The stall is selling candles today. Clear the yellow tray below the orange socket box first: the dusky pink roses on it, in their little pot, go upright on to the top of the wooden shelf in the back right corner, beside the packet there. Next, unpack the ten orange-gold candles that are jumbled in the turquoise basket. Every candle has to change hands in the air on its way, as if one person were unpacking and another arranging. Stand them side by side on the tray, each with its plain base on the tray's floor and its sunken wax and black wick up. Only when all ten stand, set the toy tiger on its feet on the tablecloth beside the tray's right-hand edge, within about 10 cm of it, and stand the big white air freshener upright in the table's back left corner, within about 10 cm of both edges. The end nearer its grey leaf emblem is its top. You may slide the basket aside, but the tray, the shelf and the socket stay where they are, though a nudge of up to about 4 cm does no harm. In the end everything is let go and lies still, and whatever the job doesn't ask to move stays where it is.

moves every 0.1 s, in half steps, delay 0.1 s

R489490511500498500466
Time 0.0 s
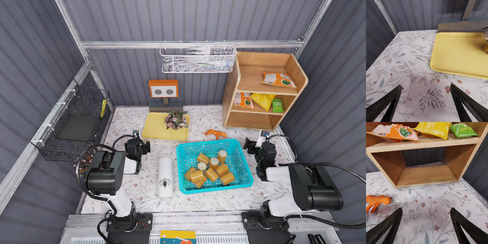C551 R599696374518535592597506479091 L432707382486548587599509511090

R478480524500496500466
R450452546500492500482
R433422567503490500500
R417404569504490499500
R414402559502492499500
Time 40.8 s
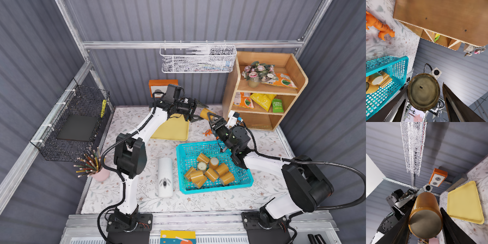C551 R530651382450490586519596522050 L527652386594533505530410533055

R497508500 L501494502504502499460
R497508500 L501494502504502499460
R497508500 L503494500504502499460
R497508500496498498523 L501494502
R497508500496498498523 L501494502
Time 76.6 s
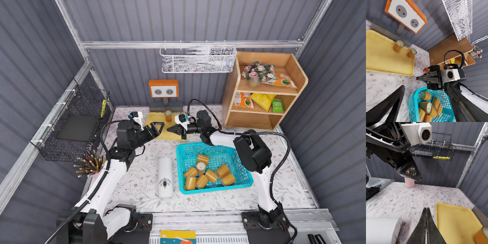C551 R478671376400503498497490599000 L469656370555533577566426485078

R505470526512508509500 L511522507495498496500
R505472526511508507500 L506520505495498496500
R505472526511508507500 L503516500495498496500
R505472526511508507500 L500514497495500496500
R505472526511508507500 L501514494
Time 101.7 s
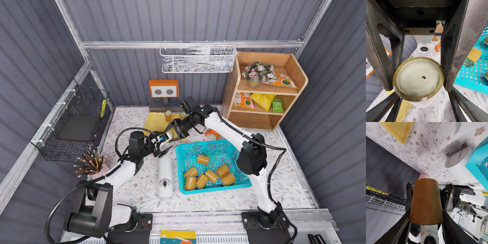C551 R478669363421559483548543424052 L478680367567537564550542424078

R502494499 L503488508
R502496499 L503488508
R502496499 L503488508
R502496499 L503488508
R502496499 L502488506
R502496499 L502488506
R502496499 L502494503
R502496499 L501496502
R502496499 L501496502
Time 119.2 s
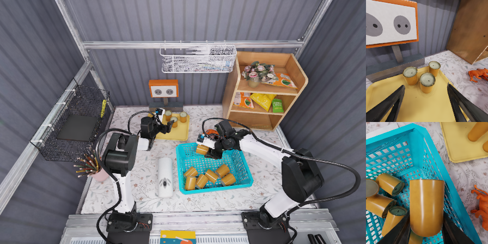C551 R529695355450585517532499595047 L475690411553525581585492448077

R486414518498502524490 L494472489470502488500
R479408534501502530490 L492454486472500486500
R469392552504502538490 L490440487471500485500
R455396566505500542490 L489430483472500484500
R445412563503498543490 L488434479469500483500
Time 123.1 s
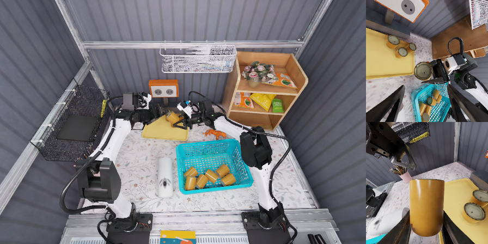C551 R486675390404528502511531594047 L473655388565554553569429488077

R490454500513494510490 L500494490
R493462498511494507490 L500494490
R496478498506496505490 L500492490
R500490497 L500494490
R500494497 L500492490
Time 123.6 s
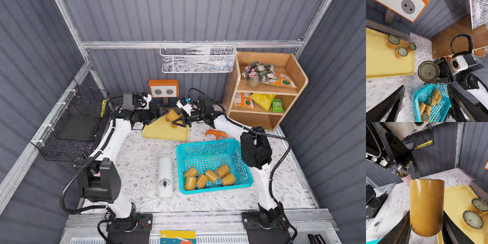C551 R485669391403523501507527596047 L473655388565554553569429488077

R502496499 L500492490
L500492490
L500492490
L500492490
L499492493
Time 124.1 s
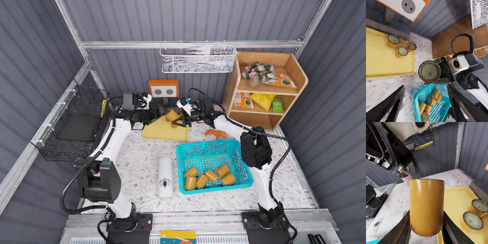C551 R485669391403523500506526596047 L473655388565555553570429488077

L499492493
L499494496
L499496496
L499496496
L508498504
L517500512
L528508524
L530518532
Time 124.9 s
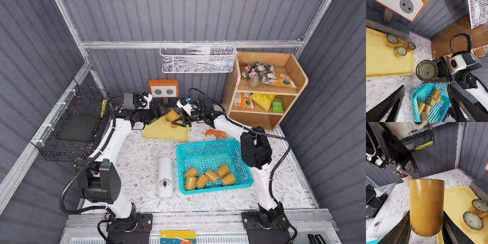C551 R485669391403523500506526596047 L475654387565554553569429487077

L527530538
L521538537
L516532533
L515524529
L514522527
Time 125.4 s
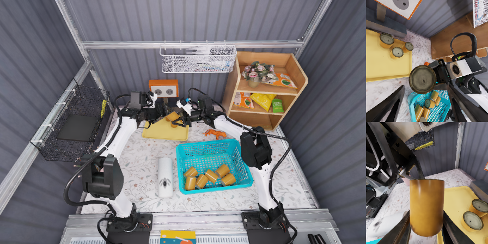C551 R485669391403523500506526596047 L480656390565555552569429488077

L510520525
L510522525
L510524525
L511524524
L509520521
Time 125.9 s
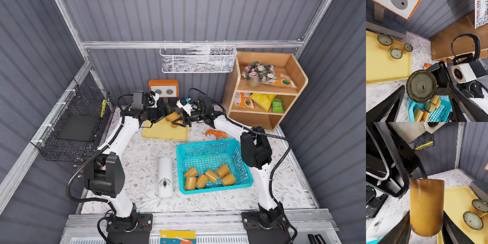C551 R485669391403523500506526596047 L482658392565555553569429488077

L505518519
L502514516
L502514516
L502516516
L502516516
L502516516
L501518514
L501518514
L503518513
L503518513
L503518513
L503518513
L503518513
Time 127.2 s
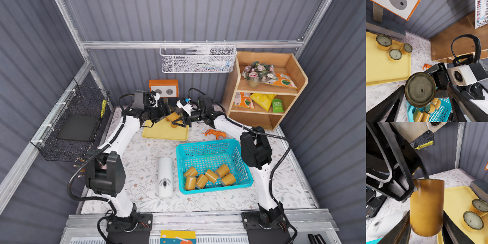C551 R485669390403523500506526596047 L482658393565554553569429488077

L501518512
L501512507
L500504503
hold
hold
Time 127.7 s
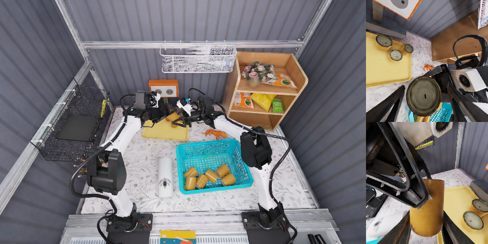C551 R485669390403523500506526596047 L483660395565555553570429488077

hold
L500502500499500498460
R503498500 L500502500499500498460
L500502500499500498460
L502500499499502498460
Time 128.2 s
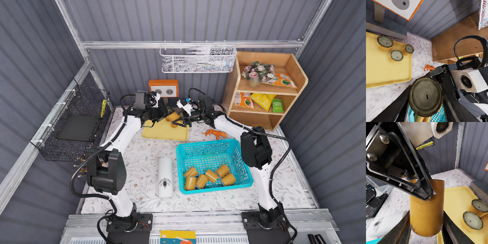C551 R485669391403523500506526596047 L482660395564555553570429488051

L503500498499502498460
L503500498499502498460
R500502500500500500526
R500502500500500500526
R500502500500500500523
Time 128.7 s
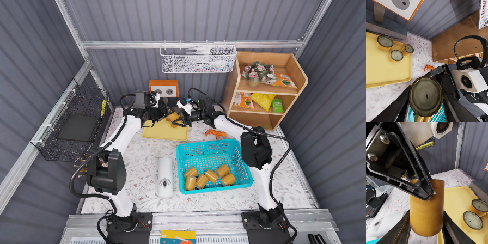C551 R485669390403522500506526596060 L482660395564555553570429489051

R501506502
R500510503 L503496498
R500512503 L502496496
R500512503 L500496497
R500512503 L502496499
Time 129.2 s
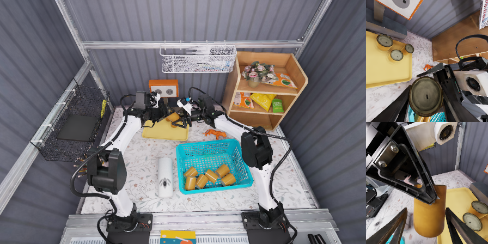C551 R485667390402522500505525597071 L482661395565555553570429489051

R517508502 L500496497
R532506503 L500496497
R552498495492502496500 L488488491
R572488495488504494500 L478480484
R551488478476508488500 L464494505507496512490
R522496463465510484500 L449506529516492523490
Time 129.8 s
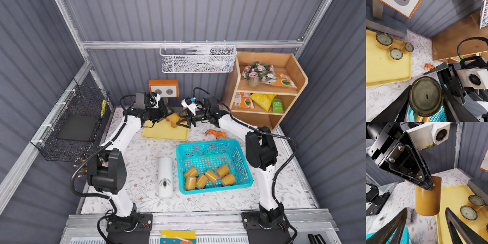C551 R493666390403523501507527596071 L482661395565556552569429490051

R495512451456512479487 L442516553521488534490
R480530448449514476487 L437528569522488541490
R480538458454514477492 L445528566519488538490
R485540458453518476500 L442532565521488540490
R489536460454522473500 L436528565522488541490
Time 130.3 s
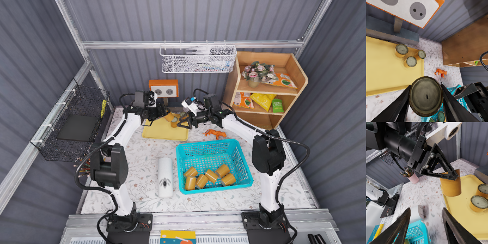C551 R492664381405531500514543589059 L474668402552563558581442490051

R493530465459520476500 L442514563522490538490
R494526459460520475500 L436514567523488540490
R496532455459522473500 L430518570523488543490
R499534463463520475500 L438512561521490540490
R500534457462520474500 L431516561519490544490
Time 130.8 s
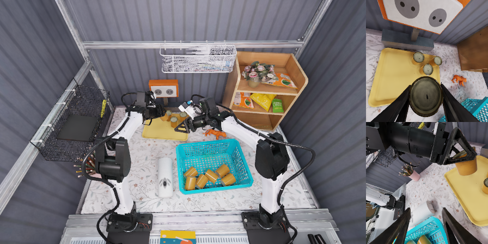C551 R491665373409541501527558577059 L466676411536568564591461491051

R502536453461522472500 L425518563518488546490
R504534459465520474500 L435508556518490539490
R508534455466522473500 L433518557516490541490
R511534456466522473500 L431526558515490542490
R514534456468522472500 L433524560516490541490
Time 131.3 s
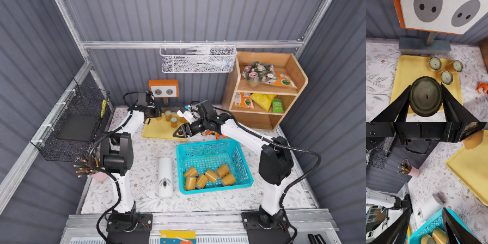C551 R490667364414552501541566563059 L458684419519571567598481492051

R515534451467524470500 L441536561514490535490
R518536445467526467500 L448542560512492529490
R518536451468524469500 L459530558513492520490
R525536445469526466500 L468528553512494516490
R532540440466530463500 L472522549513494513490
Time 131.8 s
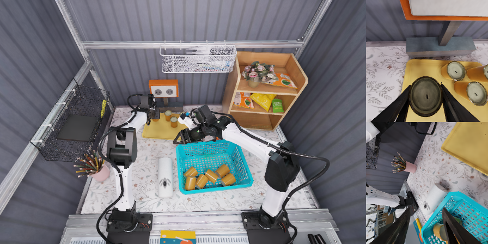C551 R492668354422563500556568547059 L452697428508573568600495494051

R543542428464534457500 L477514548513496510490
R548540422464536454500 L476510544515496509490
R558540425468538452500 L477498533512496509490
R566542426469540451500 L477486526512494509490
R575544427472542448500 L476476521512494509490
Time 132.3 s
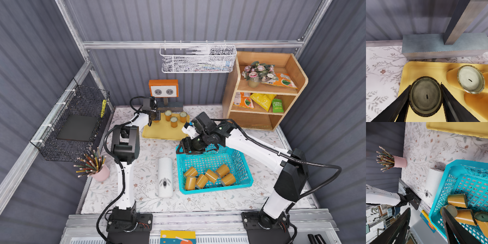C551 R497670340436577500574562526059 L452704432507572569600496494051

R579544429475542448500 L478474520512494509490
R565538450482534458500 L478476517511494507490
R568538457485532458500 L478476517511496507490
R568538460488532459500 L478476517511496507490
R565540460488528459500 L478478517511496507490
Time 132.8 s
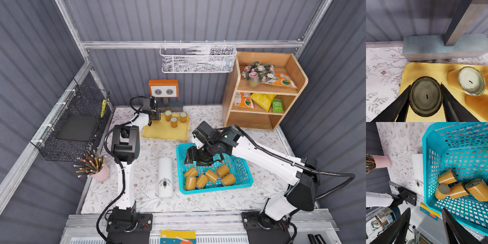C551 R507672328452588501588548505059 L452704433507572570600497494051

R551546468491524466500 L479478516508496507490
R536552482494518472500 L478478514508496507490
R528558491496516475500 L478480514508496507490
R519552495497512480500 L477484513508494507490
R512542499499510483500 L479484512508496507490
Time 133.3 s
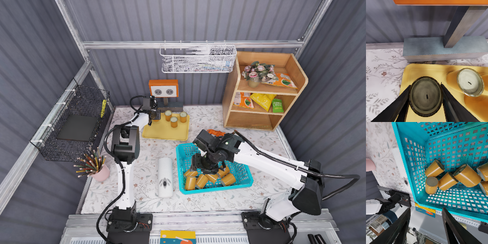C551 R513677322463593501593537495059 L452703433507571570600497494051

R505536504500508487500 L479484512508496507490
R502534506501506489500 L479484512508496507490
R502538506501504489500 L479484512508496507490
R502540506500504487500 L479484512508496507490
R502538503500504487500 L480486510505494506490
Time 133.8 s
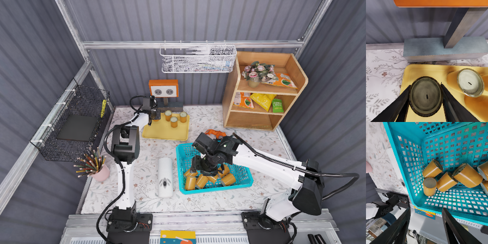C551 R513681322465593502593536493059 L452703434506570571600497494051

R504534505500504487500 L483488508504496505490
R505532504500504487500 L491490505
R508530504499504486500 L496490505
R508530504499504486500 L498490504
R508530504499504486500 L498490504
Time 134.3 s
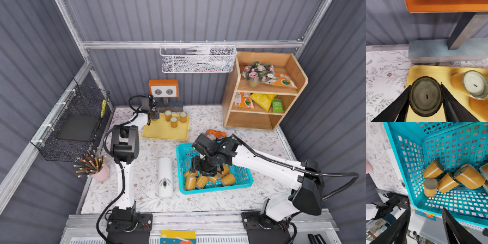C551 R512681322464593502593536493059 L449702434504570572600499496051

R508530504499502486500 L498490504
R510530503499502486500 L498490504
R510530503499502486500 L498490504
R510530503499502486500 L498490504
R510530503499502486500 L500492503
R510530503499502486500 L501496502
R508528501497502487500
R507524499497502490500
R506514498497502492500
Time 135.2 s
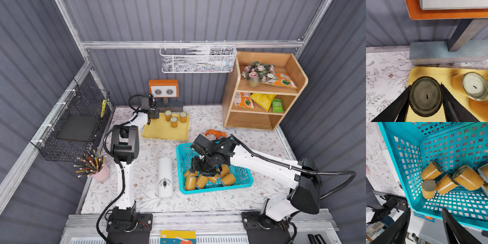C551 R513684322467594503594533492059 L449701435503569572600500496051

R506506498
R503506498
R503506498
R503506498
R503504498
R503504498
R503502498
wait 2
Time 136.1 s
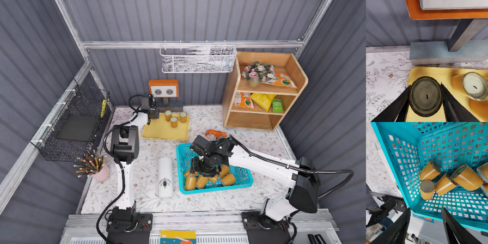C551 R513685322469595502595532492059 L449701435503569572600500496051

hold
hold
hold
R497496502
R497496502
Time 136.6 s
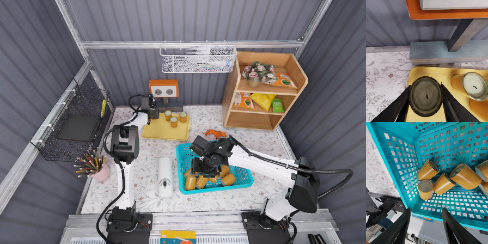C551 R514686322470595501595530491059 L449701435503569572600500496051

R497496502
R492510503 L499510506
R488526504503502500500 L500520510
R479552506 L501532514
R473578508504504502500 L501544514
R481566508 L500542510
R479556512504504505500 L499536508
R473546514505504506500 L500524510
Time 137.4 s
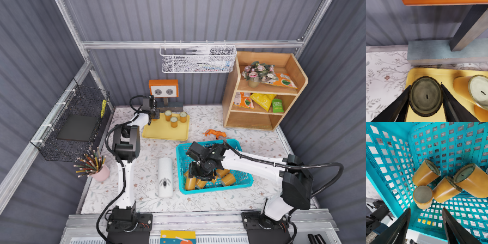C551 R511696321473596501596527490059 L449706437503569572600500496051

R476548511505502506500 L501516512
R479554506 L501512507
R485544504 L501512504501500502514
R485534507 L500514503500500500510
R489522506 L500514503500500500509
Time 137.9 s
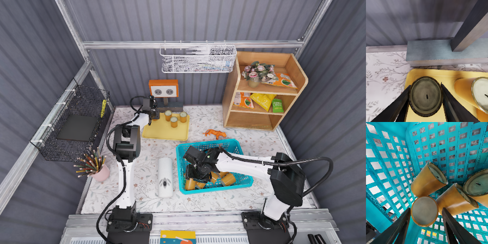C551 R508704323471596503595529490059 L449706438503568573600500496056

R495516504 L499520498
R500512500501502502460 L501524494
R502512499500502500460 L499526493
R500510497501500502460 L499528493
R500508497501500502460 L499528493493500501500
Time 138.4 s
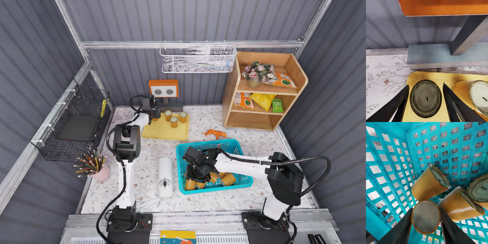C551 R507705323471596504595530489049 L449705439503567574600500496061

R500510497501500502460 L499528493493500501500
R500508497 L499516486493500501500
R500510497 L499508476493500501500
R500494497 L499490463493500501500
R500480497 L496472450493500501500
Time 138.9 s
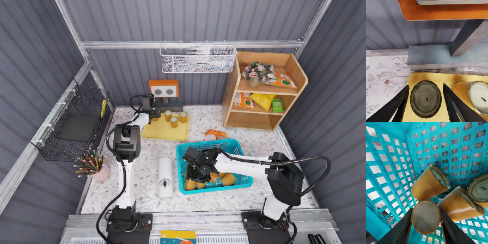C551 R507705323471596505595529489049 L449704439503567574600500496061

R500454497 L512438437500500500500
R499428498 L528410432509502498500
R498392504495502506490 L555402427519504495517
R500368510494504512490 L580404427527506492517
R508382517486510518490 L582424433529506488509
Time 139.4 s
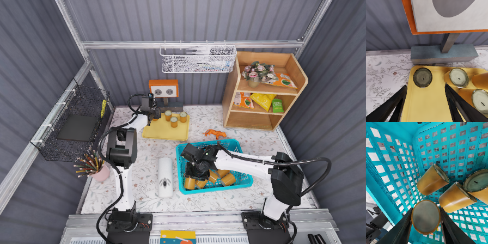C551 R506700324473596504596527489049 L451694430503564576600500495069

R517410522482514522490 L571438442527504486500
R524436524476516521490 L554446448527502486500
R517448525476516524490 L547446446527502486500
R507446525478514530490 L543444441528502484500
R499448528479514532490 L547440436528502484500
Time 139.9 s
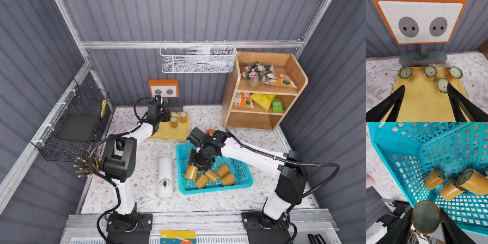C551 R509686331465594497591533475049 L468681417512549586599496489077

R501448530480514533490 L547440430529504482500
R500444533481514535490 L543444428528504481500
R500446533481514538490 L536450426527504479500
R501444534481514538490 L531452425527504479500
R503442536482512539490 L529454420526504478500
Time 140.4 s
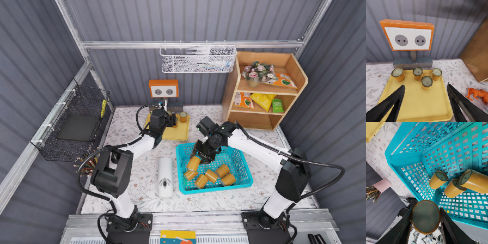C551 R512681338452587492582541460049 L477670404520532592598489483077

R502438539485512539490 L525456418526506478500
R505438539485512539490 L522458414526506475500
R507440538486510541490 L517462414526506475500
R508440539486510541490 L515466412523506474500
R509438541488510543490 L514468411523508474500
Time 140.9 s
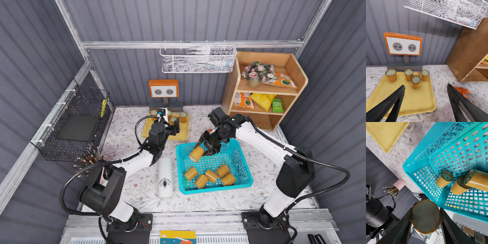C551 R517674346438578491569549447049 L483663388528515595595480475077

R508434542488510543490 L516468409522508473500
R508432542489510544490 L516472409522508473500
R494428548492510545490 L517478411519508472500
R482426549493510546490 L516480409518508471500
R470422553494508548490 L516484409517508469500
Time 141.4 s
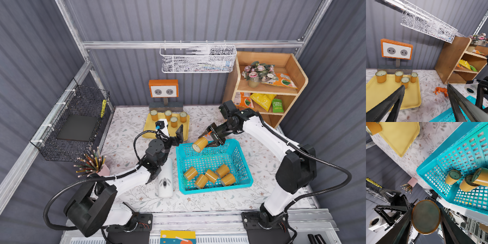C551 R521668355425565493553554435049 L488656371535496594589471465077

R454422551494506545490 L513484409515508468500
R446422547496504544490 L508486415513508467500
R443426541498502540490 L501490426509506470500
R455434530499500534490 L495494445506504475500
R455438520499496531490 L496498465502502480500
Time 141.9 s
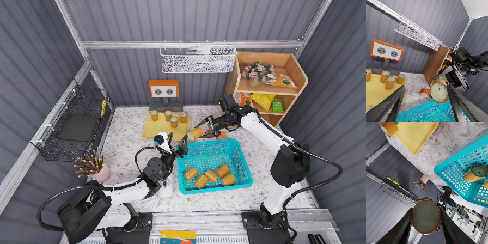C551 R514661365415552496538557428049 L494652354540480590580459456077

R455440514501494530490 L498502481500502487500
R459442512502494529490 L500508487500504490500
R463444511504494525490 L503514490498506494500
R471446508506492524490 L507520492496506495500
R475448507507492522490 L510526497496506501500
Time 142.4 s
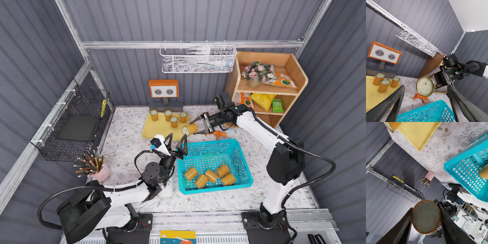C551 R509659368411546496533557424049 L493647352537473589575453454077

R477450503507492522490 L514528505492504503500
R477452503506492521490 L513526510494504505500
R476452501507492522490 L514520515494504505500
R478454502508490519490 L513520510494504505500
R484456499509490518490 L512520506495506504500
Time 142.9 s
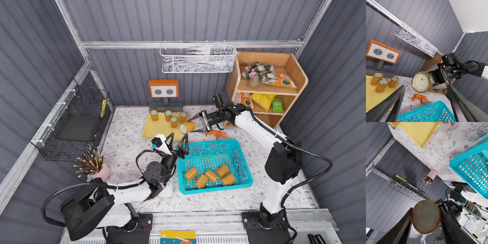C551 R506656369410543496530556423049 L494647353537472589574451454077

R489460499509490518490 L510526503495506506500
R491462495508492517490 L510528503495506506500
R491462495509492515490 L508524501495506506500
R492464496509492515490 L508524501495506506500
R492464493509490515490 L508524501495506506500
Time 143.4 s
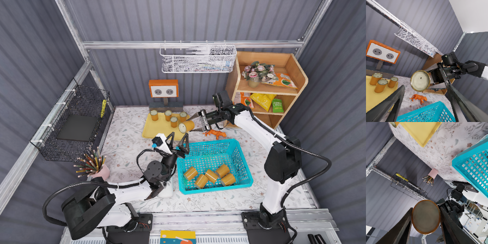C551 R505656370409542496529557423049 L495647353537472589574451454077

R492464493509490515490 L508524501495506506500
R492466493509490515490 L508524501495506506500
R492466493509490515490 L508524501495506506500
R492466493509490515490 L506524501495504506500
R494466495509490515490 L506522501495502506500
R491466495509490515490 L503520500496502505500
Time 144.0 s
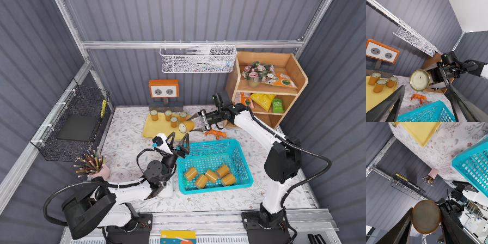C551 R505655370409541496529557423049 L495647353538472588573451453077

R494468495510492513490 L502518499496500505500
R495470496509494511490 L500518500
R495472496509494511490 L499516498
R495472496509494511490 L499516498
R495472496509494511490 L499516498
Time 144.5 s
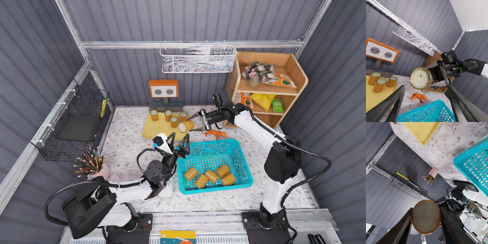C551 R505655370408540495529558424049 L496648353539473588573451453077

R495474496509494511490 L499516498
R496474495507494509490 L499516498
R496474495507494509490 L499514498
R496474495507494509490 L499512498
R496474495507494509490 L500510500
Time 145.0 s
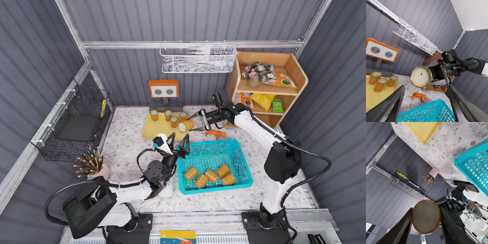C551 R505654370408540495529558424049 L496649353539474588574451453077

R496474495507494509490 L500508500
R496474495507494509490 L500508500
R496474495507494509490 L499506498
R496476495507494509490 L499506498
R498478497506496508490 L499506498
R499482498506496505490 L499506498
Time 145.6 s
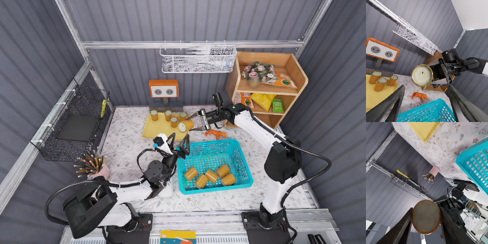C551 R504653370407537494529559425049 L496649353539474588574452453077

R500486497505498504490 L499506498
R500488497 L499504498
R502490499
R502490499
R502490499
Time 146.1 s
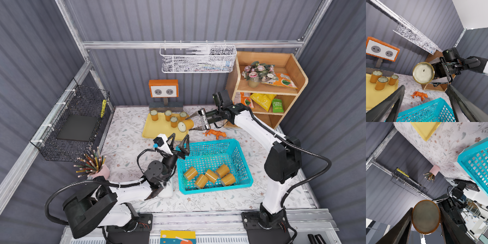C551 R504653370407536494529560425049 L496650353539475588574452453077

R502490499
R502490499 L501502512
R502490499 L506504524500496503500
R502490499 L515498539
R502492499 L520484548
R502492499 L522468548505500496500
R502492499 L519472531505502496500
R502492499 L518478524
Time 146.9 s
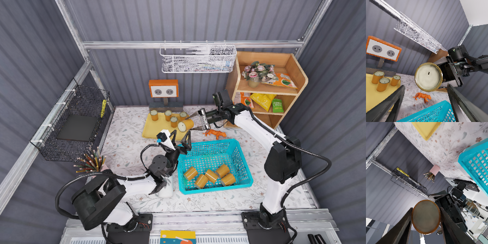C551 R504652370407536494529561426049 L497651360537477590577453457077

R502492499 L518482524
R502492499 L518480526
R502492499 L517480525
R502492499 L513480520
R502492499 L513480520505504496500
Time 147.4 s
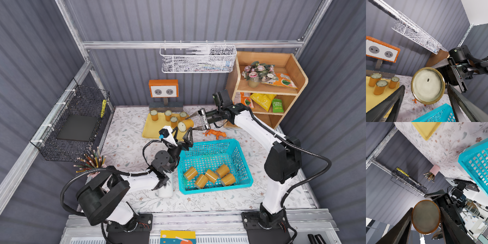C551 R504652370407536494529561426049 L499651364537478590577454456077

R502492499 L513480520
R502494499 L516480521
R502494499 L512478516504502495500
R502494499 L511478511504502495500
R502494499 L507482509
